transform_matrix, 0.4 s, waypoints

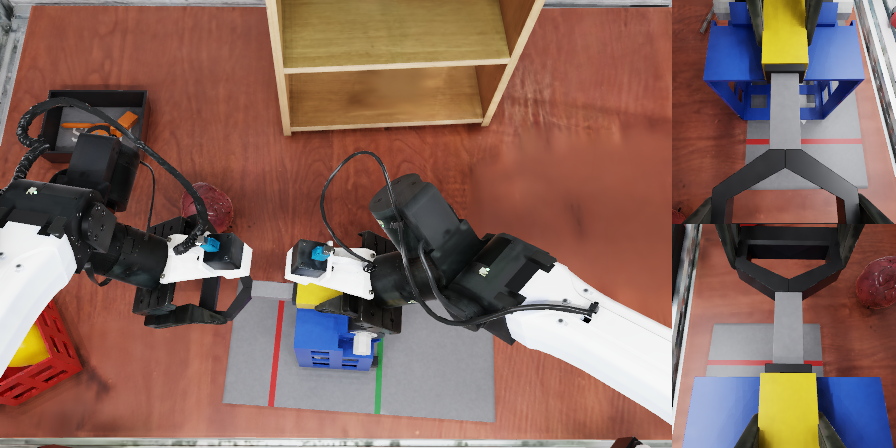R 219 30 150, 5 71 -70, 100 -7 -1, 30. L 229 154 151, -6 -66 -75, -100 7 1, 76. Camera 22 22 855, 37 0 -93, 0 -100 0
right matrix: 0.057 0.997 0.046 0.219 0.700 -0.073 0.711 0.030 0.712 -0.009 -0.702 0.150; gripper: 0.030
left matrix: -0.044 -0.997 -0.056 0.229 -0.747 0.070 -0.661 0.154 0.663 0.012 -0.748 0.151; gripper: 0.076

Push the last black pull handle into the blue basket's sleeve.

right matrix: 0.057 0.997 0.046 0.219 0.700 -0.072 0.711 0.030 0.712 -0.008 -0.702 0.149; gripper: 0.000
left matrix: -0.038 -0.998 -0.050 0.228 -0.746 0.061 -0.663 0.155 0.665 0.012 -0.747 0.152; gripper: 0.094
